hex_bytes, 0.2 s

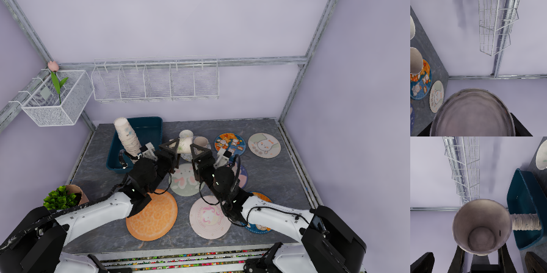R -41 560 399, -56 0 83, 0 100 0, 92. L -106 564 439, 44 1 90, 0 -100 1, 59. Camera 818, 0 76 66, 100 0 0

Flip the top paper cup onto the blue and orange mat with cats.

8047ED94F8137F480B01E8008008008008008007C2
